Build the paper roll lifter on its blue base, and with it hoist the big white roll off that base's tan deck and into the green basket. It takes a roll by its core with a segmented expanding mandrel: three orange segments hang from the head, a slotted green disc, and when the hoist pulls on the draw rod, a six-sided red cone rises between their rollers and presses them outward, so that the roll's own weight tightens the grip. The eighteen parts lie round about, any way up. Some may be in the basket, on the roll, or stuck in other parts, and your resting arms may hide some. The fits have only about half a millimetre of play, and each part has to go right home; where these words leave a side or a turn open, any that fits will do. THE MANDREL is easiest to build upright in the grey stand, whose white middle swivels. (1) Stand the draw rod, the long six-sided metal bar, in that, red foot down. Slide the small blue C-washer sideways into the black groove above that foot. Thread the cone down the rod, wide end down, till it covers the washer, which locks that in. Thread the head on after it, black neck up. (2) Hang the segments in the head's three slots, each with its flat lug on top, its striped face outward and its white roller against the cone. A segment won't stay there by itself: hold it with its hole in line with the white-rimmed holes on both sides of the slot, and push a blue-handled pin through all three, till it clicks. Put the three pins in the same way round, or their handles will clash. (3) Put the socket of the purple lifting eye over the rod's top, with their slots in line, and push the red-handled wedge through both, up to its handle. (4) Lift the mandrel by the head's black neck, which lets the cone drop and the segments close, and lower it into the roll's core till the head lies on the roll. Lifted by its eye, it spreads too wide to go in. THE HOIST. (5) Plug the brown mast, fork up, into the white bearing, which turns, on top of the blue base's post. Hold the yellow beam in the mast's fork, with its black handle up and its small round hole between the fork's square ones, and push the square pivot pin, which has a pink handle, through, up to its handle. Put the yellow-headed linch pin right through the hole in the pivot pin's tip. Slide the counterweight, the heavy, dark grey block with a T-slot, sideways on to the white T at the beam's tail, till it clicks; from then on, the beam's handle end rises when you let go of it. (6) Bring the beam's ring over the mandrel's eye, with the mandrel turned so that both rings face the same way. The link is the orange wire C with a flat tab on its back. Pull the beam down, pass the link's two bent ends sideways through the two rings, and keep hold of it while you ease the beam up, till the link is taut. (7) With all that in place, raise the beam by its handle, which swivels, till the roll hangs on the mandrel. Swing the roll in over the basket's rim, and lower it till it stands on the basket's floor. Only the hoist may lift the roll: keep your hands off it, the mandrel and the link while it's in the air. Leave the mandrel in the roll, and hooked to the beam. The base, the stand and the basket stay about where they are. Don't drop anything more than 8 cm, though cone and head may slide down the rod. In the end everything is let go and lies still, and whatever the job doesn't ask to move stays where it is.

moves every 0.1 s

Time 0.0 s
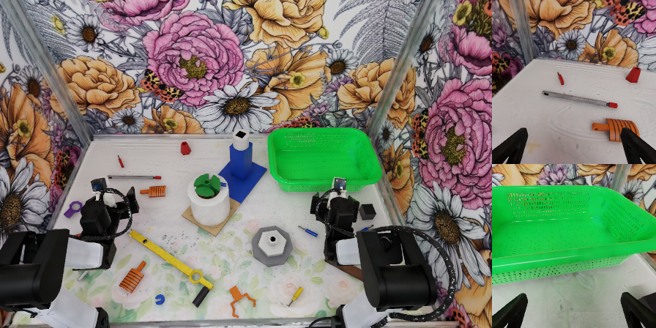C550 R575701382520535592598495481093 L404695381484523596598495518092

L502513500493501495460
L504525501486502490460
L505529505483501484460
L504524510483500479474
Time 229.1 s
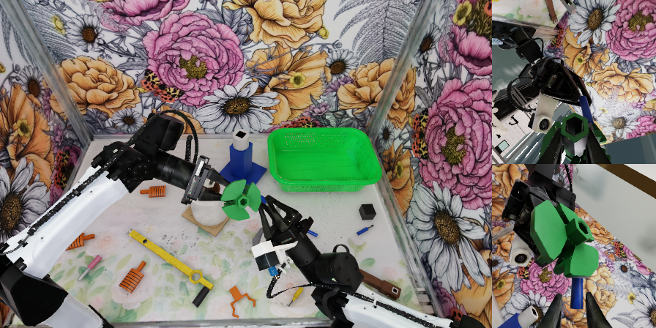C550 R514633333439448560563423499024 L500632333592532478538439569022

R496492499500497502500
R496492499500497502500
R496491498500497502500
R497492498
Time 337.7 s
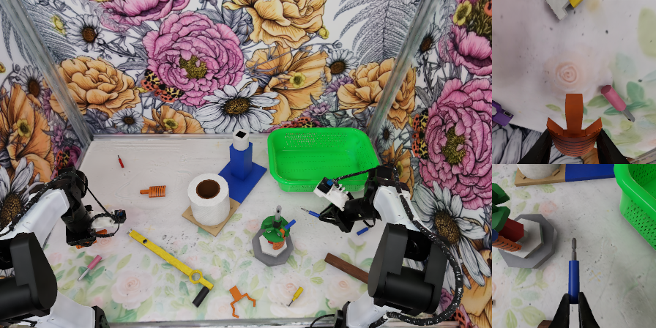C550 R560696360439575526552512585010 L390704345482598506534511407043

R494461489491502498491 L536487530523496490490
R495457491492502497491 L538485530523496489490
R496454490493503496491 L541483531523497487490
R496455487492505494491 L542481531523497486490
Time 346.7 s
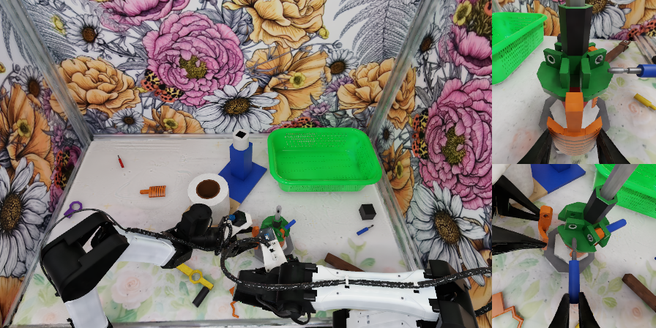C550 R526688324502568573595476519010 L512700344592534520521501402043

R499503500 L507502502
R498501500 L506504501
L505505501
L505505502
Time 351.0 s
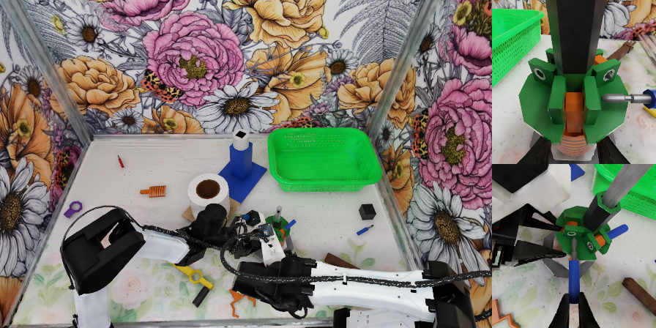C550 R525688327504569573595475518010 L521702346591535519521500402043

R496499502 L499496502
R496498502 L499496502
R496498501 L500497501
R496498501 L500498501
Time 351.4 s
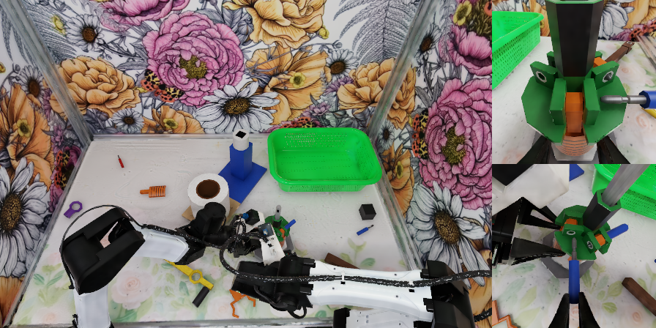C550 R525689327504569573595475518010 L520702346592535518519501402043

R496498501
R496497501
R498498501
hold
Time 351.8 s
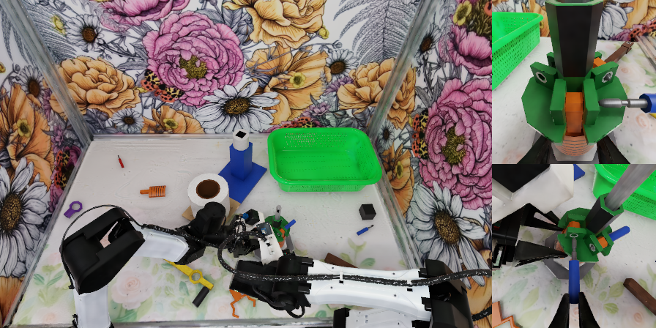C550 R524688327504569573595476518010 L520701346592534518519501402043

hold
hold
L501499499
L502498498
L502499498
L502499498
L501499499
L501499499
L501499499
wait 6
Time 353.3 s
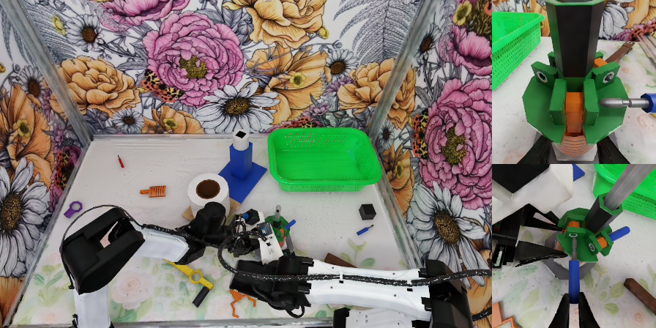C550 R524688327504569573595476518010 L520701346592535519520501402043

hold
hold
hold
hold
L500498499499500499490
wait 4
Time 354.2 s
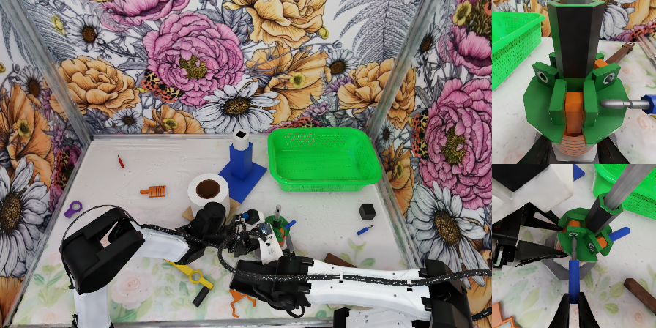C550 R524688327504569573595476518010 L520701346592534519520501402043

hold
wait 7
R502501498499500499491
R505502496499501498491
R505502493
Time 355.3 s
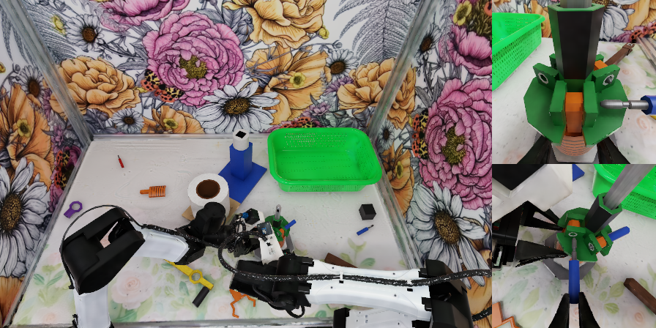C550 R525688327504569573596476517010 L520701346592534519520500402043

R505501491498501498491
R502500491498500499491
R498498491498499500491
R497498493
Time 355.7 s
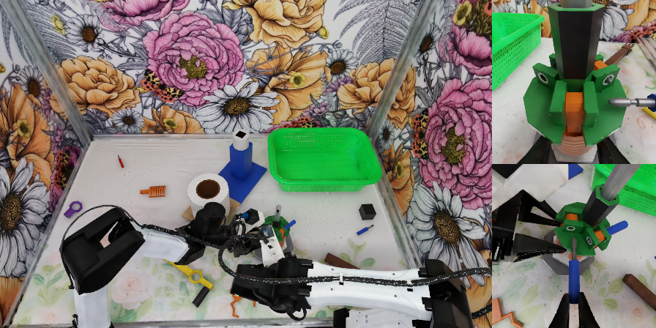C550 R525689325505569572596476517010 L520701346592534519520500402043

R498498495
R498497497
R498497497
R498497497
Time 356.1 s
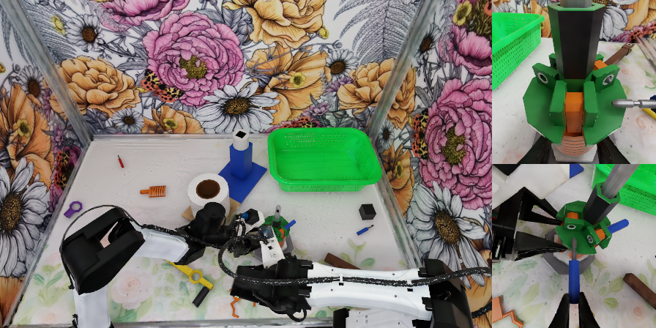C550 R525689325504569572596476517010 L520701346592534519520500402043

R496497497499499501491
R495497498
R496498501
R497499504
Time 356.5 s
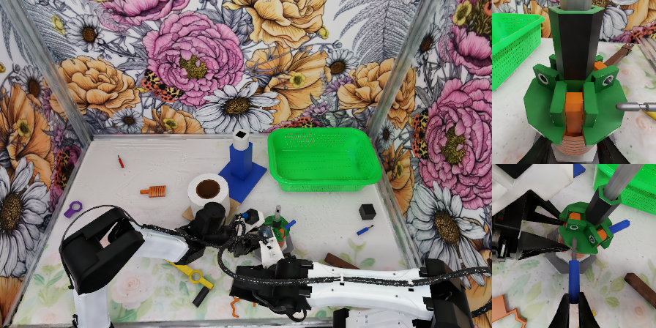C550 R524688324503570571596477517010 L520701346592534519520500402043

R499500506
R500500506500500499491
R499500505
R499500503
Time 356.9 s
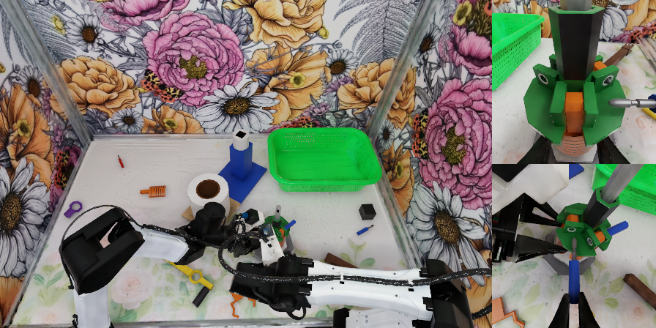C550 R525688325504570571596477517010 L520701346592534519520500402043

R498500502
R498500502
R498500502
R498500502
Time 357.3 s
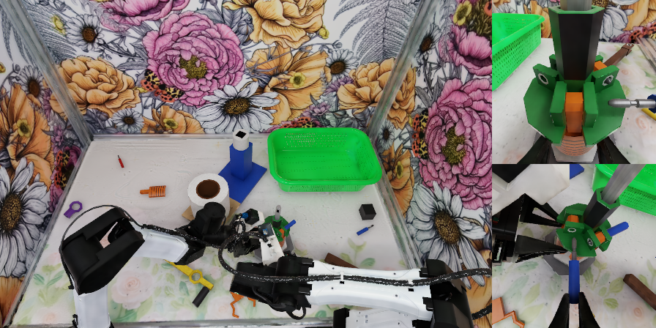C550 R525688326504570571596477517010 L520701346592534519520500402043

R498500502
R498500501
hold
hold
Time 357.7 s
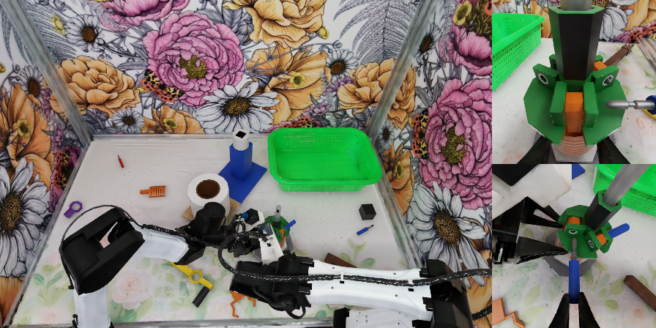C550 R524688326504570571596477518010 L520701346592534519520500402043

hold
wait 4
R499499502
R498499503500500501491
R499499504
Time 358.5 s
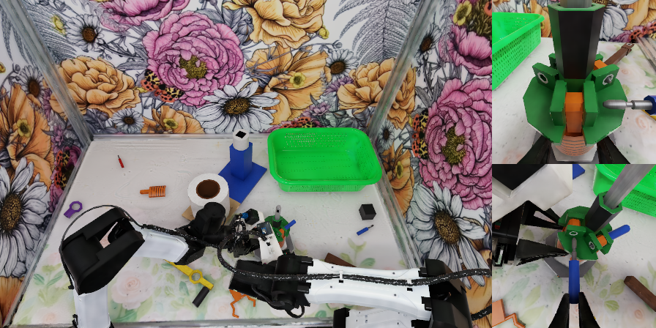C550 R524688327504570571596477517010 L520701346592534519520500402043

R500500503500501501491
R500500502
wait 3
R499500501
R498500501499500500491
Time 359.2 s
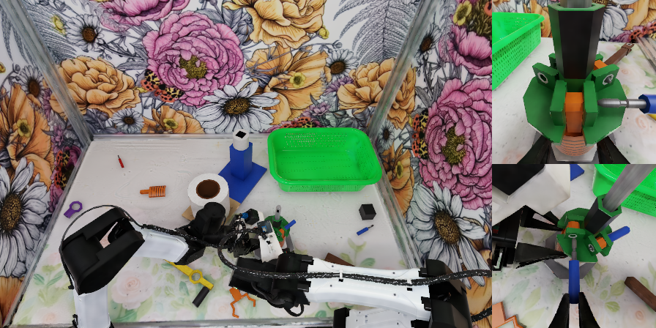C550 R524688327504570571596477516010 L520701346592534519520500402043

R498500501
hold
R500500501
hold
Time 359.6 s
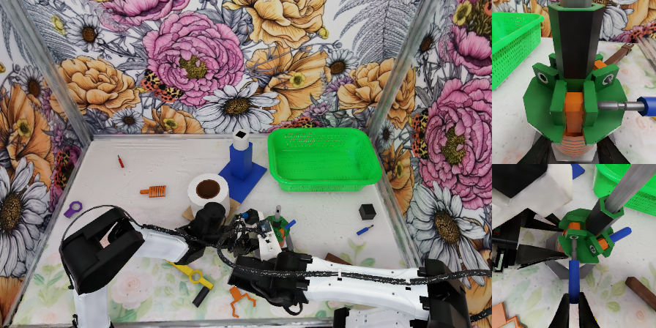C550 R524688328504570571596478517010 L520701346592534519520500402043

R500500501
R499500501
hold
R499500502
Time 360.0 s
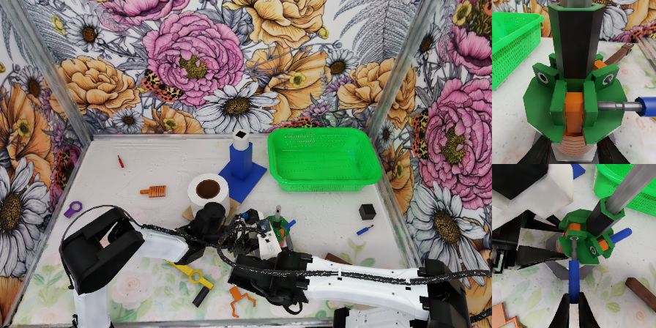C550 R524688328504570571596477517010 L520701346592534519520500402043

R499500502
R499500503
R500500503
R500500502
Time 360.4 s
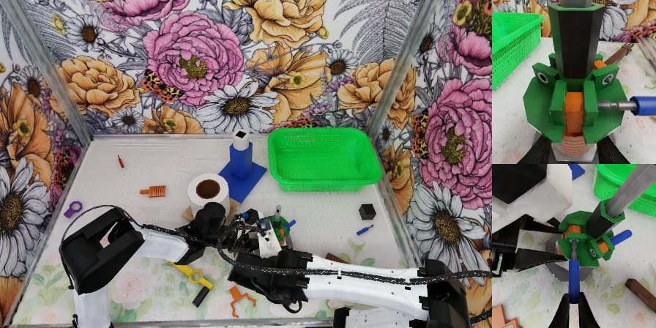C550 R524688329504570571596477517010 L520701346592534519520500402043

hold
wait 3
R500500502
R500500503
R500500504
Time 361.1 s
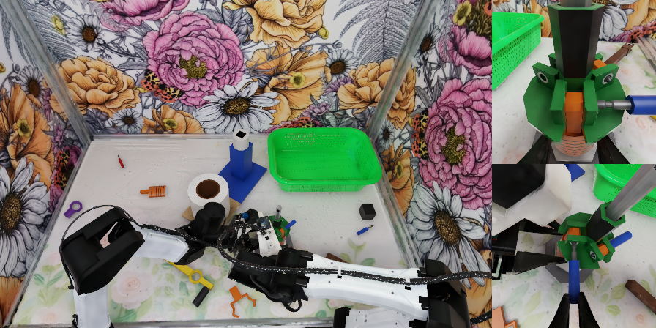C550 R524688330504570571596477517010 L520701346592534519520500402043

R499500503
R499500503
R499500503
R499501503
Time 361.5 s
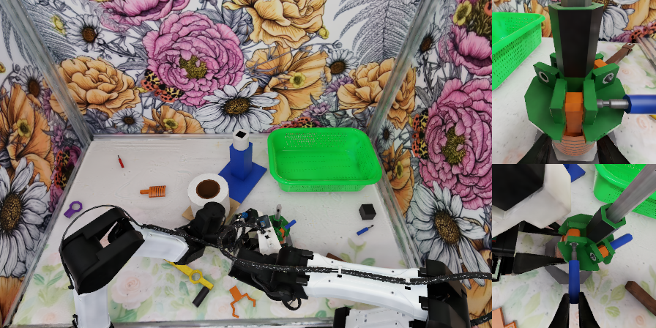C550 R524688330504571571596477517010 L520701346592534519520500402043

R499502502
R498502501
R497501501
R497500502500500501491
R496499502
R497499503
R497498503501500502491
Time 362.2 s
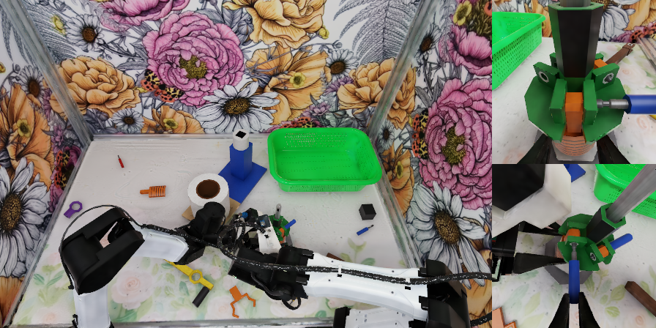C550 R523688330504571570596477517010 L520701346592534519520500402043

R498498503
R499499503502501501491
R500499503
R501500503501501500491
R501501503
R501502503
R501502502
R500503502500501500491
R499502503
R499500503501501501491
R499500503
R499500503
R499501503
R499501503
R499500503
R499501503
R499501503
R499500503
R499500502
R499500502
R498500502501500501491
R496500502501500502491
R496498503
R496497503
R497497504
R498497504502501502491
R500498504502501501491
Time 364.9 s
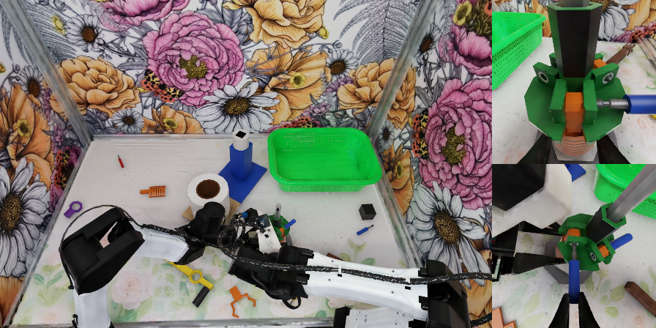C550 R524688330504571570596477518010 L520701346592534519521500402043

R501499504502501500491
R502501503501501500491
R502502503501501499491
R502503502
R501503502500500500491
R499503502
R498503502
R496502502500500502491
R495501503
R497500503
R498500504501501501491
R498500504
R498500504
R498500504
R498500504
R498500504
R498500504
R498500504
R498500504
R498500503
R498500502501500501491
R498500502 L502497500501501499490
R498500503 L502493501502501498490
R498500503 L503493501502501498490
R498500503 L504492500502501498490
R498500503 L503495500
R498500503 L502499499500501499490
R498500503 L501503498499501501490
R498500503 L499507498
R498500503 L499509498498500502490
R498500504 L498510498498500503490
R498499504 L498508499
R498500504 L498507499499500502490
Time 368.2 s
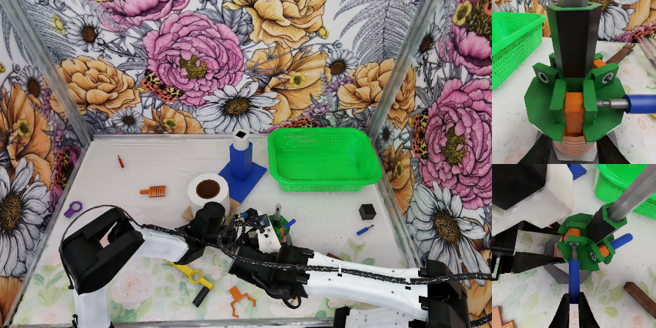C550 R524688330504571570595476519010 L520701347592534519521500402043

R498499504 L499503500499500501490
R498500504 L500499501500500500490
R498500504
R498499504 L501496501501500499490
R498499504 L502493501502501498490
R498499504 L502492501502501498490
R498499504 L502495501
R497499504 L501498500500501499490
R497500504 L501500500500501500490
R497499504 L501500500
R498499504
R498499505
R497499505
R497499504
R497499504
R497499504501501502491
R497499504501501502491
R498499504
R499499503
R500499503
R502499503501501500491
R502501503
R502502502500501500491
R500502502
R499502502500500501491
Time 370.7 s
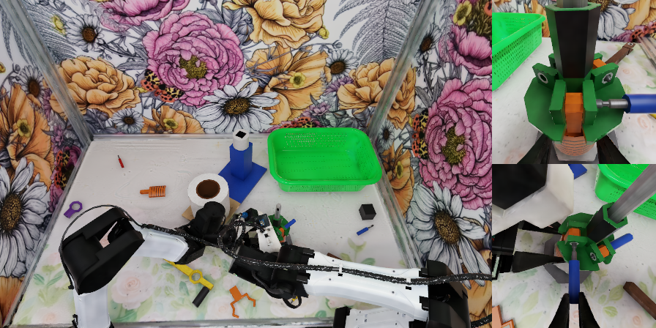C550 R524688330504572569595476519010 L520701347592534519520501402043

R497501502
R495500503500500503491
R494499504501500503491
R494497504502500504491
R494496505502501504491
R495495506503501504491
R497495506503501503491
R499496506503501502491
R500497506502501501491
R501499505
R499499505
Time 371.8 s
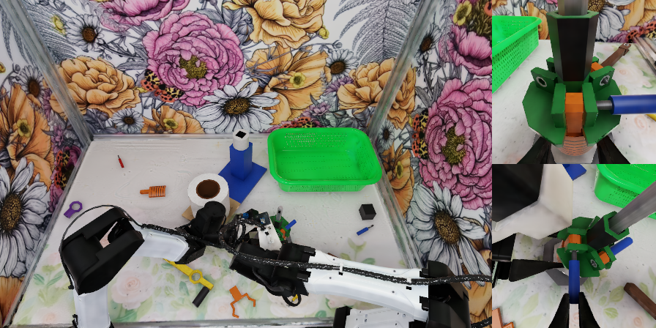C550 R524688331504572569595477519010 L521700346593533517517502402043

R498499501 L498503503499497500490
R498499501 L498503503498497500490
R498499501 L498503503498497500490
L498503503498497500490
L498503503
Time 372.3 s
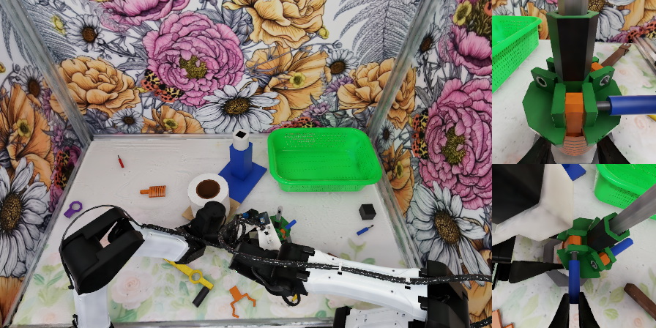C550 R524688332504572570595476518010 L521700346593533517518501402043

L498503503
L498503503
L498502502
L498502502
